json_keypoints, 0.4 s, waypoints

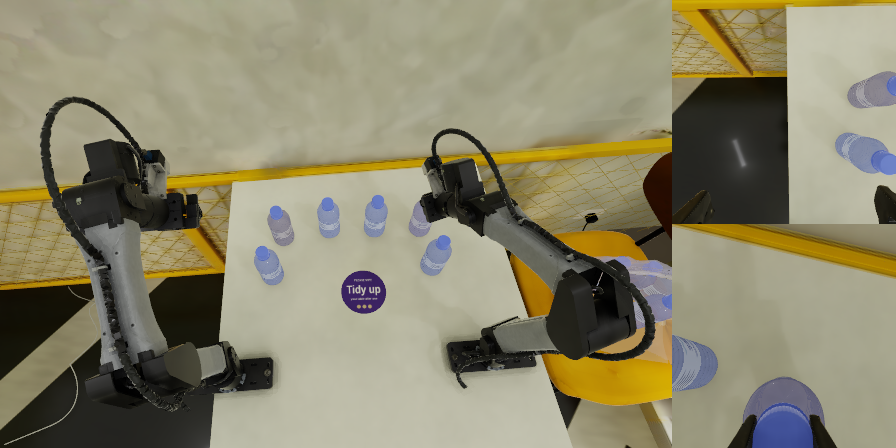R 363 -208 151, 61 17 -78, 27 -96 0, 30. L 272 360 315, 46 1 -89, 2 -100 0, 93. Camera -119 46 919, 49 -1 -87, -7 -100 -3
{"right": {"points": [289.8, -229.1, 244.3, 355.8, -184.3, 151.2, 369.5, -232.7, 151.3]}, "left": {"points": [216.6, 358.8, 421.4, 272.5, 303.0, 314.8, 270.8, 416.2, 314.7]}}

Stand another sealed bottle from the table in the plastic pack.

{"right": {"points": [266.8, -261.9, 289.1, 336.5, -231.4, 195.8, 342.0, -250.7, 195.7]}}
